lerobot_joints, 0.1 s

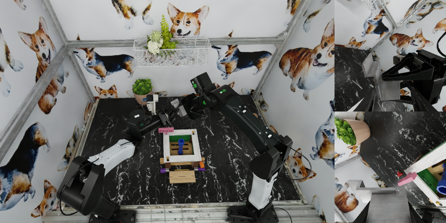R joints 32 107 117 -62 -15 91, 380 -14 286, 36 53 -77, -68 -42 -60, 46. L joints -26 87 51 39 31 -51, 370 23 302, 54 -84 3, -56 -33 76, 51. Camera -130 61 891, 64 -1 -76, -3 -100 -1
{"right_j1.pos": 31.8, "right_j2.pos": 107.1, "right_j3.pos": 117.2, "right_j4.pos": -62.2, "right_j5.pos": -15.1, "right_j6.pos": 90.6, "right_grip.pos": 49, "left_j1.pos": -25.6, "left_j2.pos": 86.6, "left_j3.pos": 50.5, "left_j4.pos": 38.9, "left_j5.pos": 30.8, "left_j6.pos": -51.2, "left_grip.pos": 55}

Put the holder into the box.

{"right_j1.pos": 31.8, "right_j2.pos": 106.7, "right_j3.pos": 116.8, "right_j4.pos": -61.0, "right_j5.pos": -14.9, "right_j6.pos": 90.6, "right_grip.pos": 0, "left_j1.pos": -24.4, "left_j2.pos": 84.9, "left_j3.pos": 47.9, "left_j4.pos": 38.5, "left_j5.pos": 32.5, "left_j6.pos": -51.4, "left_grip.pos": 54}
